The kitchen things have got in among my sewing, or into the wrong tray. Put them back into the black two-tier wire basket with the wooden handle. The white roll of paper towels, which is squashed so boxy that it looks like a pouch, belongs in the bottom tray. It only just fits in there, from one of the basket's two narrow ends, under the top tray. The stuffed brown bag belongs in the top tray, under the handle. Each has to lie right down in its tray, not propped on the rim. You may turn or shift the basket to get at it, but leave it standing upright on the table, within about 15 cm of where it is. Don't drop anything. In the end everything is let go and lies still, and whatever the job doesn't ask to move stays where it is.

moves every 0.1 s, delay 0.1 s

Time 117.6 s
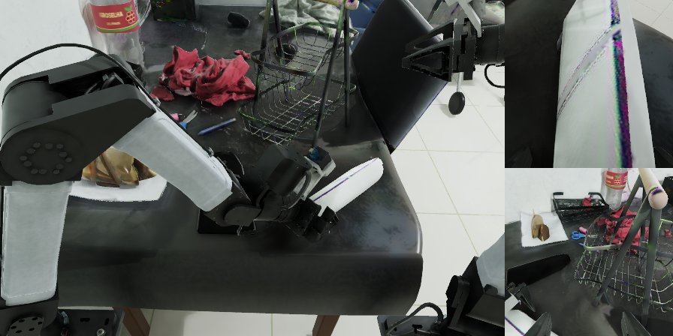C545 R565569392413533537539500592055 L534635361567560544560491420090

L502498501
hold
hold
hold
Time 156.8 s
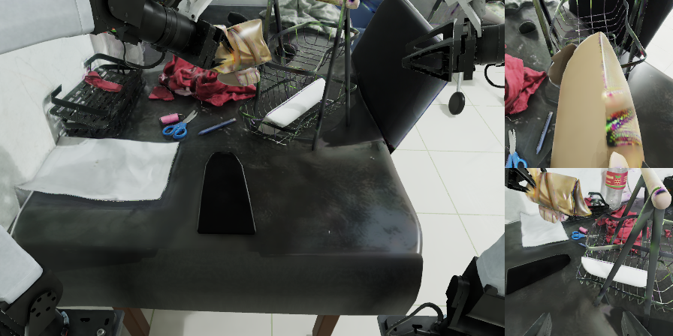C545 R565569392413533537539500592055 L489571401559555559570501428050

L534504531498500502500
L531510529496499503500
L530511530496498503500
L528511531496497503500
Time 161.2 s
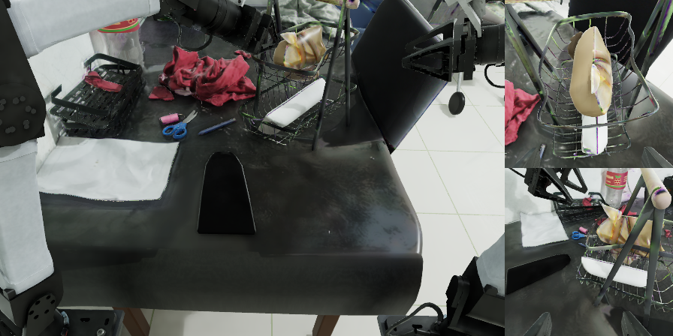C545 R565569392413533537539500592055 L504572414558556559571500430077

L490477491504502497500
L492477493504503497500
L493480495504503497500
L494482495504503497500
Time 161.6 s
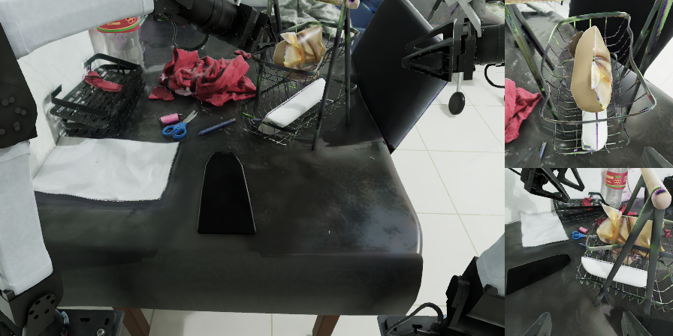C545 R565569392413533537539500592055 L503571413559556559571500430077

L494482495504502497500
L495481495504502497500
L496481496504502498500
L498486498503502498500
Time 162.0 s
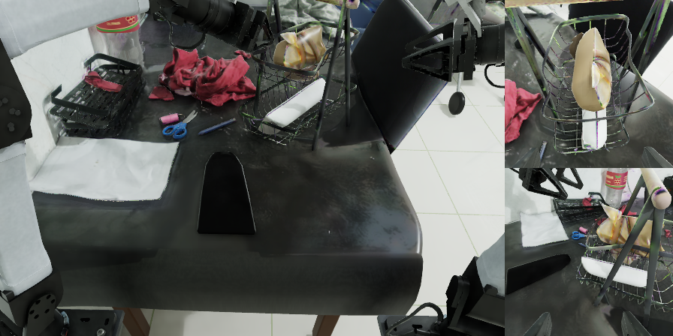C545 R565569392413533537539500592055 L502568412560553559570500429077

L500494499
hold
hold
hold
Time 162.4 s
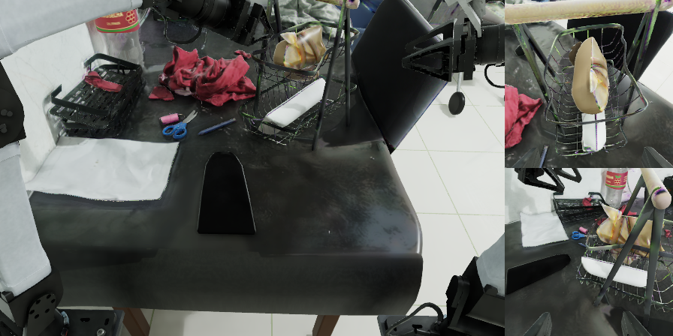C545 R565569392413533537539500592055 L502566412562552559569500428077

hold
hold
hold
hold
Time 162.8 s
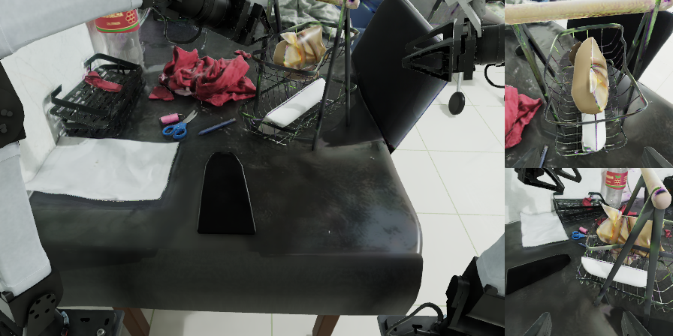C545 R565569392413533537539500592055 L502566412562552559569500428077

hold
hold
hold
hold
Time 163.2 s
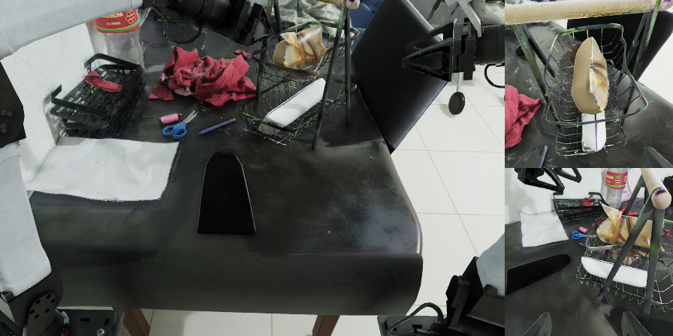C545 R565569392413533537539500592055 L502566412562552559569500428077

hold
hold
hold
hold
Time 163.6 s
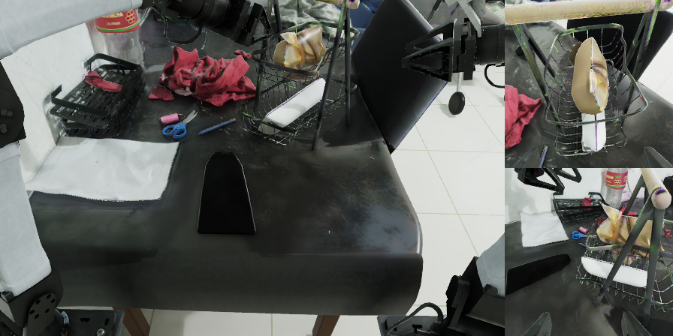C545 R565569392413533537539500592055 L502566412562552559569500428077

done
